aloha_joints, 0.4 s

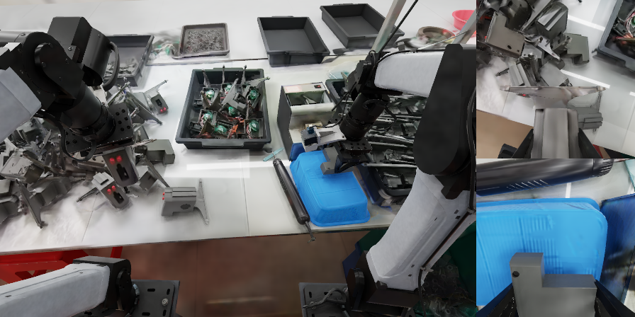R joints -6 105 77 -64 -8 -105, 322 -237 84, -3 15 -99, 99 16 -1, 73. L joints -4 65 67 -71 -10 -24, 240 242 220, 37 14 -92, 37 -93 0, 40. Camera -73 -6 569, 63 2 -78, 2 -100 -1
[-0.066, 1.134, 1.175, -1.240, -0.168, -0.422, 0.42, -0.100, 1.830, 1.336, -1.123, -0.144, -1.836, 0.77]

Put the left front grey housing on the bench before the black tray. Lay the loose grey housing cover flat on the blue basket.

[-0.499, 1.338, 1.227, -1.122, -0.262, -0.639, 0.00, -0.123, 1.858, 1.320, -1.094, -0.141, -1.886, 0.34]
